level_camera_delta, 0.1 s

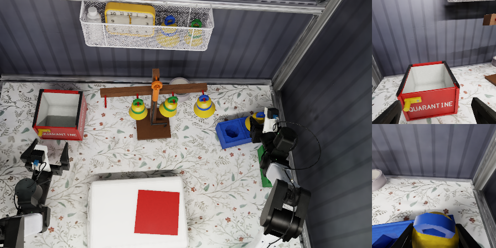R 404 1085 548, -16 35 92, 99 2 16, 53. L -314 1047 396, 8 0 100, 99 7 -8, 92. Camera 1205, 11 90 43, 99 -12 0

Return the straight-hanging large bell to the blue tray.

R496512499501500500459 L500500500500500500501
